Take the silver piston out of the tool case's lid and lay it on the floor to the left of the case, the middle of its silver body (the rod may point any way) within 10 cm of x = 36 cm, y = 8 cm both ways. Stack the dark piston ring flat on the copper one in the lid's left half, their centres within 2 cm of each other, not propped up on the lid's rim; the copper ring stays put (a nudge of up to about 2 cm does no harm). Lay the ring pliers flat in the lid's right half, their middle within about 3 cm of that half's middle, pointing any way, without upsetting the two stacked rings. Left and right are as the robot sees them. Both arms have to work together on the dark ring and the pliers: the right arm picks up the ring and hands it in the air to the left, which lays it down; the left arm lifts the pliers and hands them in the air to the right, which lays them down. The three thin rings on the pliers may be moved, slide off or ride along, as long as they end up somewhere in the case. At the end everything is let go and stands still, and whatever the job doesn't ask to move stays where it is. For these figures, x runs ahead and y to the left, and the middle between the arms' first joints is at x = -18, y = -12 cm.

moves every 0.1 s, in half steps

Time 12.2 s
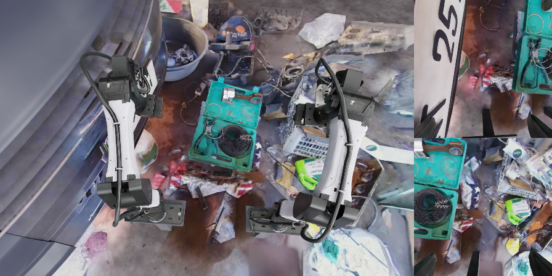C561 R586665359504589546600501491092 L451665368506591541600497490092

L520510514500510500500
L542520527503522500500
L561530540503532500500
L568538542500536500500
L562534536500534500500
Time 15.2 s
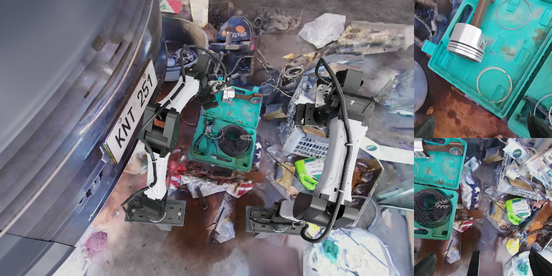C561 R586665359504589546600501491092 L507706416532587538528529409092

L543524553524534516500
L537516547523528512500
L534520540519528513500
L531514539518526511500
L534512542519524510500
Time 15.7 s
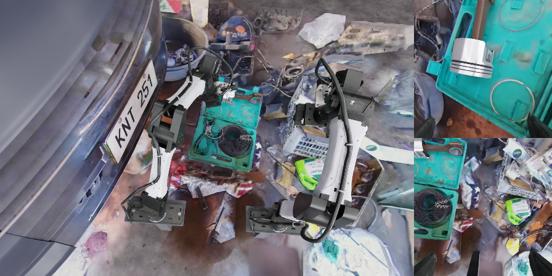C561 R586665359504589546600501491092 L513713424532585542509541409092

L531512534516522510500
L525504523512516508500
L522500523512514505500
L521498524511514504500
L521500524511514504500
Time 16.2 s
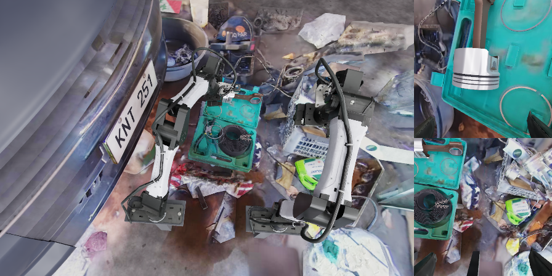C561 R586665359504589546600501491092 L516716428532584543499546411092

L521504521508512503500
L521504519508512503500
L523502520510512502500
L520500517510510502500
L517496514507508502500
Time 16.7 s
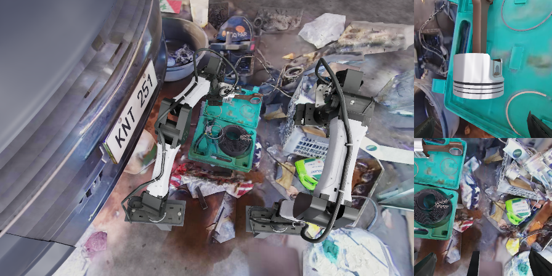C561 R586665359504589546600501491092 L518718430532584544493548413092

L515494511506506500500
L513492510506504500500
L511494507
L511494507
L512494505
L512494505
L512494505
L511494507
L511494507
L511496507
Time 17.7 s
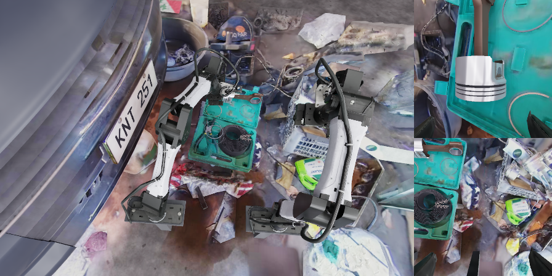C561 R586665359504589546600501491092 L518717431532584545492549413092

L508496506
L508496506
L508496506
L508496506
L508496506
L508496506
L508496506
L508496506
L508496506
L507498505
L503500503
L501500502
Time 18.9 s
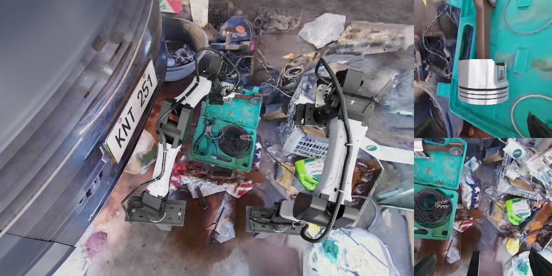C561 R586665359504589546600501491092 L519717431533583545492550414092

hold
hold
L516516510
L530530517
L527532513
L522536510
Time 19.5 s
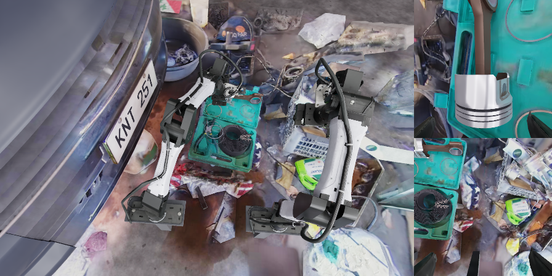C561 R586665359504589546600501491092 L523722433533583545490550414092

L514528517
L513522521
L509518513
L508516509
L507512508
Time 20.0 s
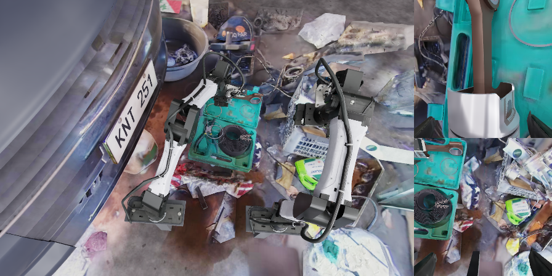C561 R586665359504589546600501491092 L526726436533583545489551415092

L506512510
L505514509
L505516509
L507516508
L505512506
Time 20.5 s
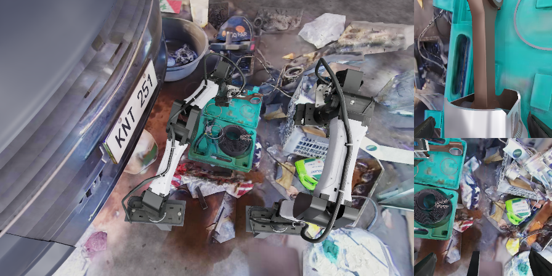C561 R586665359504589546600501491092 L527729438533583545489551415092

L503508503
hold
hold
hold
hold
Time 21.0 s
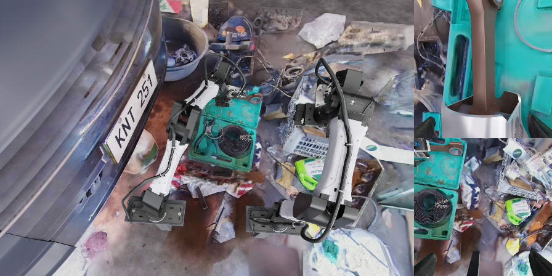C561 R586665359504589546600501491092 L527730438533583545490551414092

hold
L500500500499498498460
L500500500500500500460
L501498502502500499460
L500496500502500499460
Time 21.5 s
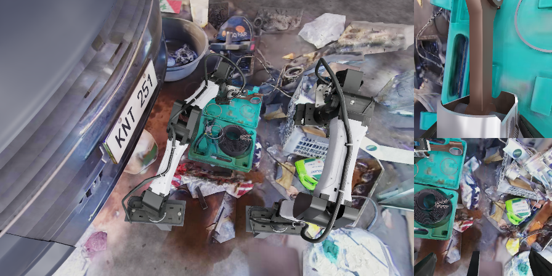C561 R586665359504589546600501491092 L527730438532583545491550414069

L500498500502500499460
L500498500500500500460
L500468500501500489490
L500436500502500477490
L502430499500500476490
L495404488503500473490
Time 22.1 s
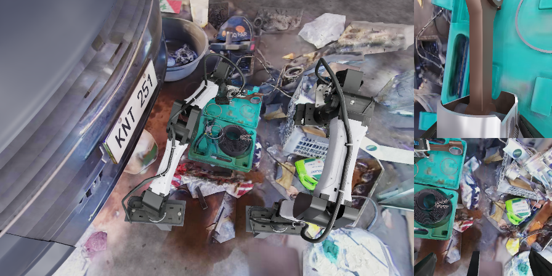C561 R586665359504589546600501491092 L527730438534583545492550414069

L487376482508498475490
L479350476510496475490
L484350485513498475490
L493352498518500474490
L502354509520500475490
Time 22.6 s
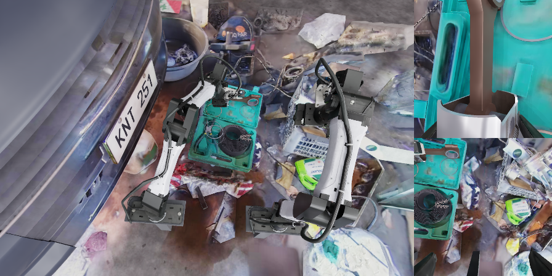C561 R586665359504589546600501491092 L523730434533585542495546411069

L509354511520502475490
L511354509520502475490
L512354511520502475490
L512354511520502475490
L512352511520502475490
L510354512520502475490
L510352512520502475490
L512352511520504475490
L510352512522504473490
L510352512523504475490
L500500500500500500490
hold
L500494503
L495492504
L495492504
L495492504
L495492504
L495492504
L495492504
L495492504
L497492503
L500492503
L501494502
L501494502
L501484502502500493490
L501476502501500486490
L501468502502500480490
L501460502500500476490
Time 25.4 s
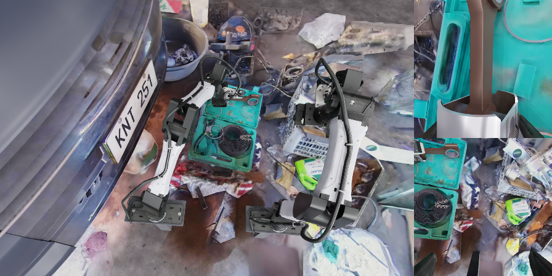C561 R586665359504589546600501491092 L523730434534584543496547412069

L500460497499500477490
L500460497499500480490
L500462497498500483490
L500462497500500484490
L500462497500500484490
L500462497500500484490
L500462497501500486490
L500460497501500486490
L500462497500502487490
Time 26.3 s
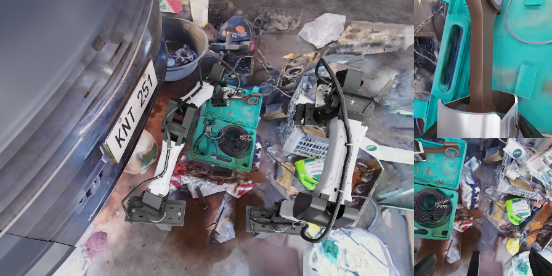C561 R586665359504589546600501491092 L523730434536583543498547412069

L500462497500502487490
L500460497501500486490
L500460497501500486490
L500460497500500487490
L500462497500500487490
L500460497500500487490
L500460497500500487490
L500460497500500487490
L500460497500500487490
L500460497500500487490
L500462497500500487490
L502462496501500489490
L503464497503502492490
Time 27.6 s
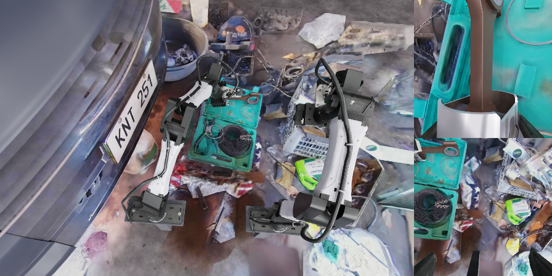C561 R586665359504589546600501491092 L523730434539582541500545411069

L503464497503502495490
L504464499503502495490
L504464499506502495490
L504464499506502495490
L504464499505502496490
L504466499505502496490
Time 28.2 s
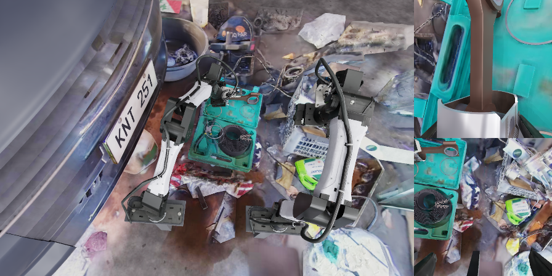C561 R586665359504589546600501491092 L523730434539582541500545411069

L506464500505502496490
L506464500505502496490
L506464500505502496490
L506464500505502496490
L506464500505502496490
L505464503506502495490
L507466505506502495490
L507466505506502495490
L507466505506502495490
L508466506509502495490
L507436508512500492490
L505406509518500490490
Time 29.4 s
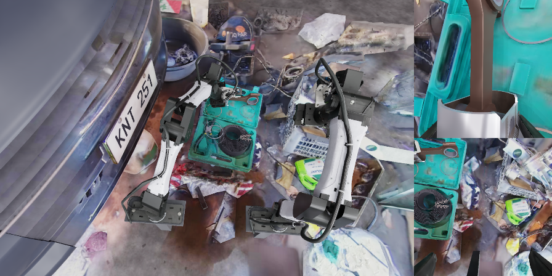C561 R586665359504589546600501491092 L522729433539583540500543410069

L505402509519500489490
L505378515524500488490
L506364516527500485490
L506372513525500486490
L489374509520490483490
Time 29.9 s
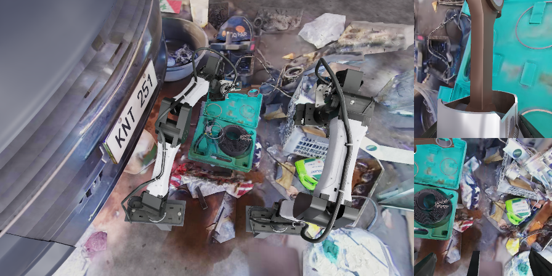C561 R586665359504589546600501491092 L521716434542578546504549413069

L473378505514478480490
L475402505511480482490
L463422506506472482490
L453442501499466480490
L442456497493458480490
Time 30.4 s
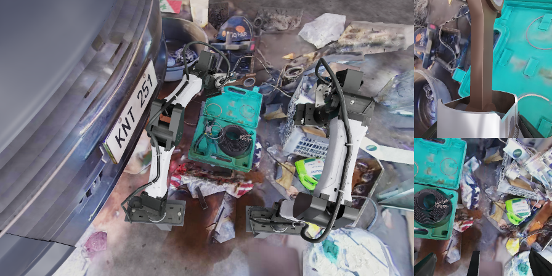C561 R586665359504589546600501491092 L513707432540577550523545414069

L435458501493454480490
R495514515501492502460 L433452505493450480490
R489526530503486503460 L433448505493450480490
R481544548504476505460 L440448504496454483490
R472556556504468505472 L447450503497460484490
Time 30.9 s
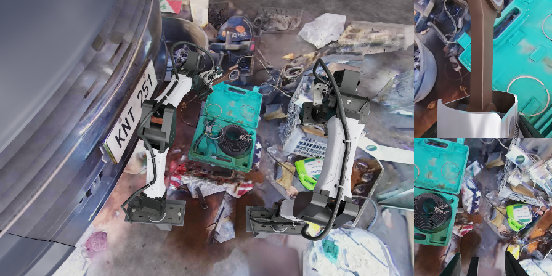C561 R586669365501587549600501496035 L500706429533580550552529420069

R466560558502462506483 L454456505500466487490
R462560557502460506500 L457458505500468487490
R461558559504460507500 L457460505501468489490
R460560561504458507500 L454460505499468490490
R467542539502468506500 L467458507505476493490
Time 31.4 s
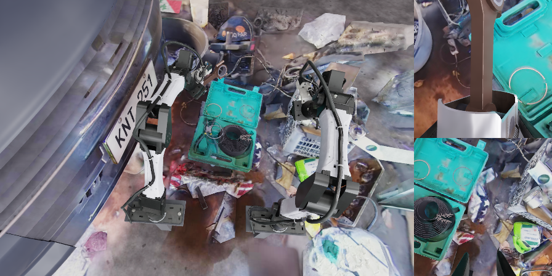C561 R581681378488586550599504517025 L491706428528583548570516430069

R466542537502468506500 L465458509506476495490
R465542546507466508500 L464456510506476495490
R463556558507462508500 L457458505503472495490
R467548536501470507500 L465460509507480496490
R465544536502468506500 L465458511507478496490
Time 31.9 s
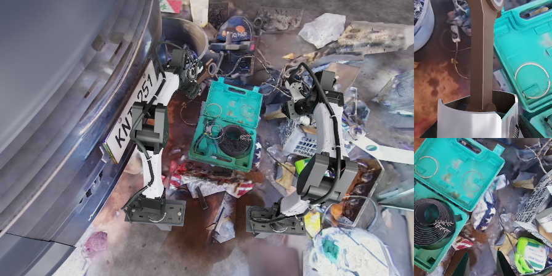C561 R578690388478584550594506533025 L484705427525585546581508442069

R464540547508466506500 L462460508505476496490
R461554559507462508500 L456460506502472496490
R459562559504460507500 L454460511505470496490
R460556561507458508500 L455456518507468496490
R459542566514458507500 L457454518509468498490
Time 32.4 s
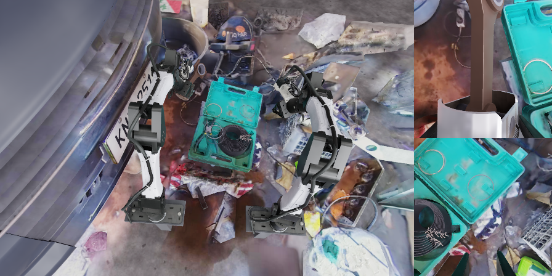C561 R573704398465583544586509551025 L477707424522588542591498458069

R470514552515468505500 L470454518511478501490
R468512551515468505500 L476456521514476504490
R467516560516464507500 L477458522515474505490
R462530572516460507500 L473464521514468507490
R460542571515458508500 L473472521513466510490
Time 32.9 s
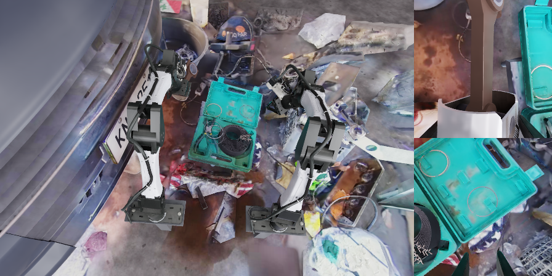C561 R569713409455580540574509566025 L473707424517589542597494475069

R459542572515458508500 L473482521512464511490
R460536574518458508500 L474492519512464514490
R468518549514468507500 L479488518512474514490
R468520546514468507500 L484502519513480515490
R467522554515466508500 L491516521513486515490
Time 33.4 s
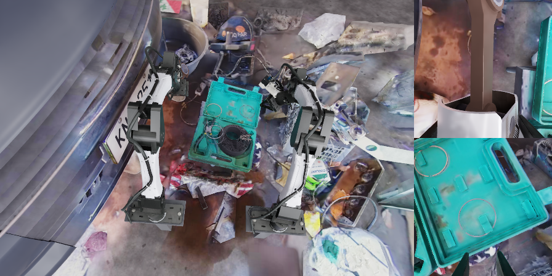C561 R565722421445577534560508580025 L470710425509589544600493493069

R462534567515464508500 L493530519510488515490
R462542557512464508500 L493548516509492516490
R463536552513466510500 L493564522510496518490
R473514536515474508500 L493582522507498518490
R480498523514484507500 L491598521504498517490
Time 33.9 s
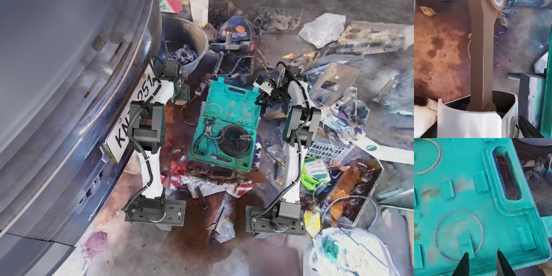C561 R561732430438574527546507589025 L471719427509587549600492497069

R482486510511490504500 L493612519503500519490
R485484507508492503500 L492590512498500520490
R484488503505494506500 L492590512498500520490
R485488505505494506500 L493588519503500519490
R484490503504494505500 L494598526506500519490
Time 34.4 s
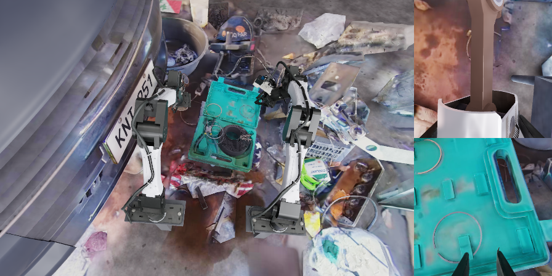C561 R561731431437573527544505590025 L471734429509586549600492497069

R484490503504494505500 L492588515501500520490
R485490505504496505500 L491598508498500520490
R485490505504496505500 L492600512501500520490
R485490505504496505500 L493606519506500519490
R486490502502496506500 L491588511503500519490
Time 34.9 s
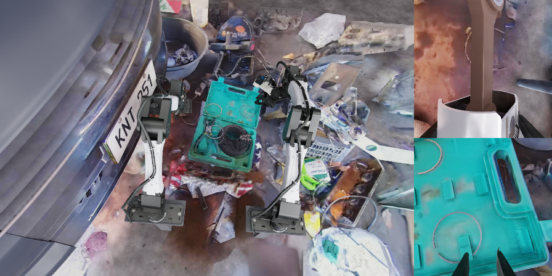C561 R561731431437573527544505590025 L472750432509586550600492497069

R486490502504496505500 L491594505500500518490
R486490502504496505500 L492598509503500519490
R486492502502496506500 L492606518504500517490
R486492502502496506500 L492588509501500520490
R486490502502496506500 L491588511503500519490
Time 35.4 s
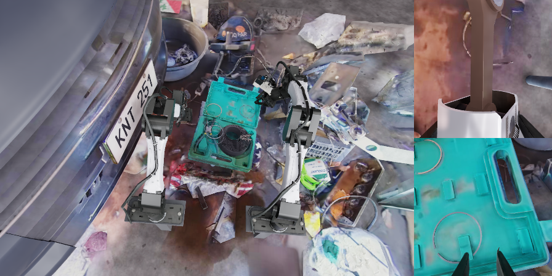C561 R561731431437573527544505590025 L472765431508588548600492497069

R486490502504496505500 L494582524507500518490
R486490502504496505500 L495584534511500516490
R486492502502496506500 L495564528510500518490
R486492502501496504500 L494564521508500519490
R486492502504496505500 L494558521510500518490
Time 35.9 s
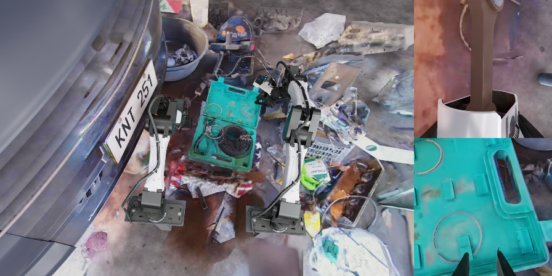C561 R560731431437573527544505590025 L471781430508588546600492497069

R485490505504496505500 L494556524511500516490
R486492502501496504500 L494544521510500518490
R486492502501496504500 L493542516507500518490
R487490503504496505500 L493536519510500518490
R485492505504496505500 L493534522510500518490
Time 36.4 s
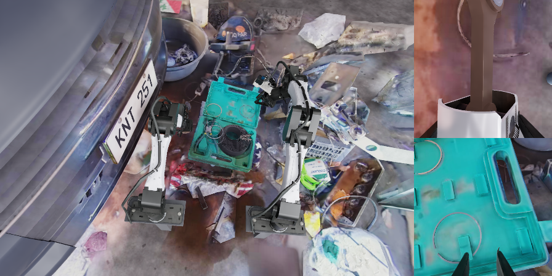C561 R561731431437573527544505590025 L471789429508588546600492498069

R486494502501496504500 L494530521510500518490
R486492502501496504500 L493530519510500518490
R487492503504496505500 L494530518510500518490
R485492505504496505500 L494530518510500518490
R486494502501496504500 L493530516510500518490
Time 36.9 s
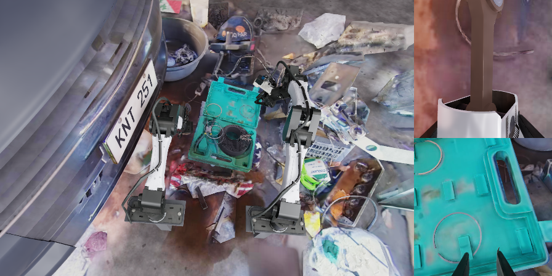C561 R561731431437573527544505590025 L472793429508588546600492498069

R486494502501496504500 L492524518510500518490
R486494502504496505500 L493520519510500518490
R485494505504496505500 L493514519510500518490
R486494502501496504500 L493512522510500518490
R486494502501496504500 L493510522510502518490
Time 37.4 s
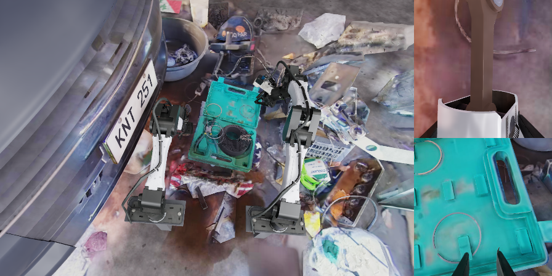C561 R561731431437573527544504590025 L472794429508588546600492498069

R486494502501496504500 L493510522510502518490
R487494503504496505500 L493512519510502518490
R485494505504496505500 L492512518510500518490
R486494502501496504500 L492514518508500519490
R486494502501496504500 L492514518508500519490
R486494502502496506500 L492514518508500519490
R485494505504496505500 L492514518507500518490
R486494502501496504500 L493514516507502518490
R486494502501496504500 L491512511506502516490
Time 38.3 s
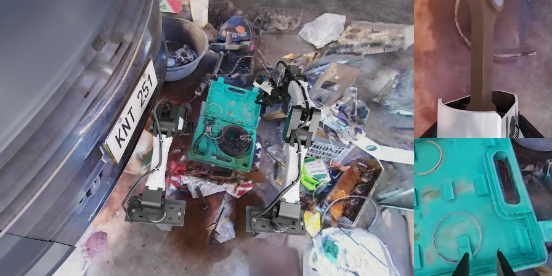C561 R561731431437573527544505590025 L472794430507588547600493498069

R486494502504496505500 L491508511507500515490
R485494505504496505500 L491508511507500515490
R484494500501496504500 L489508509507500515490
R484494500501496504500 L489510509506500516490
R484494500501496504500 L490510506506500516490
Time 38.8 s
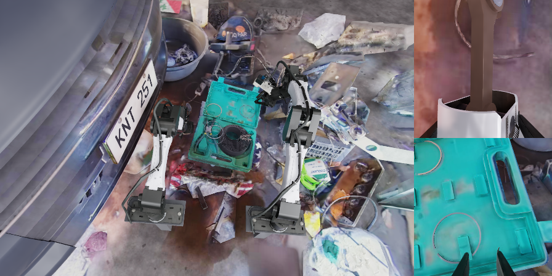C561 R561731431437573527544504590025 L472794430507588548600493498069

R486494502501496504500 L490510506506500516490
R486494502501496504500 L490510506505500515490
R487494503504496505500 L490510506505500515490
R490496503504496505500 L490510506505500515490
R490498501 L490510506505500515490
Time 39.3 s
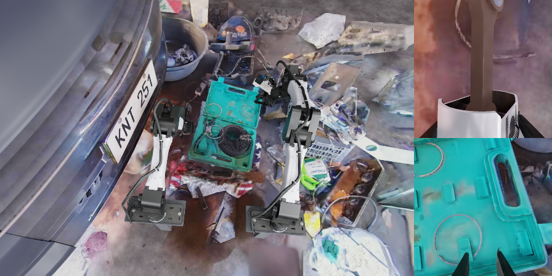C561 R560730431437573527544504590025 L472794430507588548600494498069

R492498499 L488510508505500515490
R492500499 L491508508505502515490
R492500499 L491504508503502510490
R492500499 L493498511505500509490
R492500499 L493498511505500506490
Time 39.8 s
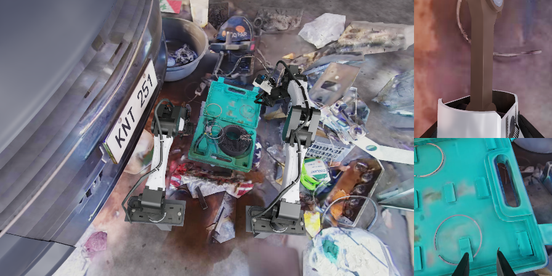C561 R560730431437572527543504590025 L471796430504588548600497497069

R492500499 L493498511505500506490
R492500499 L494498508505500506490
R492500499 L494498508504500507490
R492500499 L492500507504500507490
R493500501 L492500507504500507490
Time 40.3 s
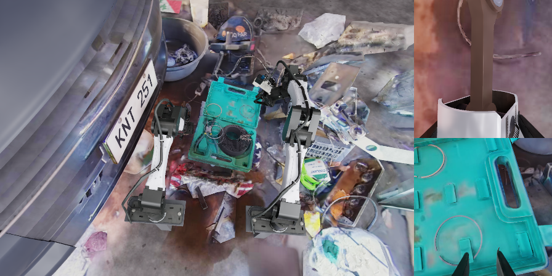C561 R559730431436572527543504590025 L471795430504587549600497497069

R494502500 L494500505502500506490
R494502500 L494500505502500506490
R494502500 L494500505502500506490
R496502501 L494500505502500506490
R496502501 L494500505502500506490
R496502501 L494500505502500506490
R496502501 L497500505
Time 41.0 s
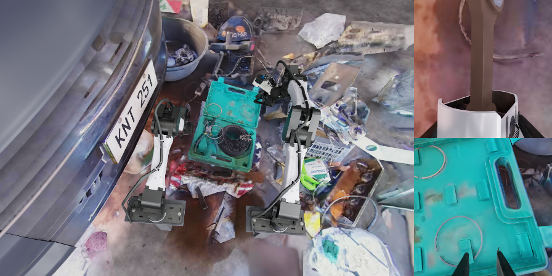C561 R559729431436572527543504590025 L471795431503587549600499497069

R496502501 L498500504
R496502501
R496502501
R496502501
hold
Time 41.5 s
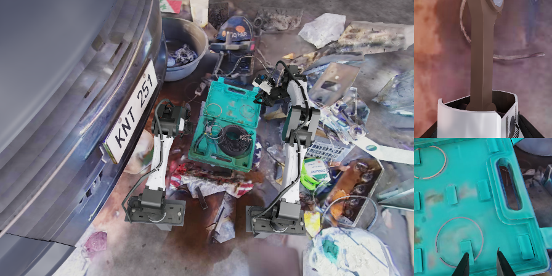C561 R559730431435571527542504591025 L471796431502587549600500497069

hold
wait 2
R491528502 L499512498
R484550500 L499524496
R484558493 L499526493
R484558485490502501500 L500534487
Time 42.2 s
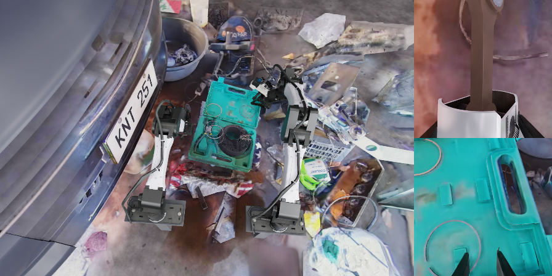C561 R557734433435571528541501591025 L471798431502586550600500497069

R491552489492502499500 L499536490
R497542490490504501500 L500526494
R498542489490504501500 L500522494497500500490
R499542490492504499500 L500520497
R498542489492504499500 L500520497
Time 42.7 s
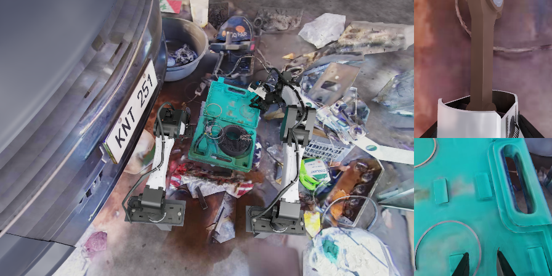C561 R555740433435570528541501591025 L471804430502587549600500497069

R498538489492504499500 L500516494
R500530487492504499500 L499516493
R501524489492504499500 L500516494
R504520489492504499500 L502516496
R502520490493504498500 L500518494
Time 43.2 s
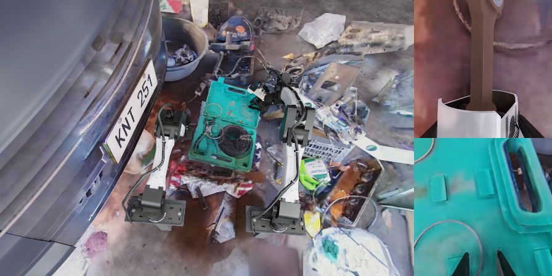C561 R555742433435570528541502591025 L471808429502587549600500497069

R502518490494502500500 L500518494
R502520490492502499500 L500512494
R502518490493502498500 L500506494
R503516492494504500500
R503512495
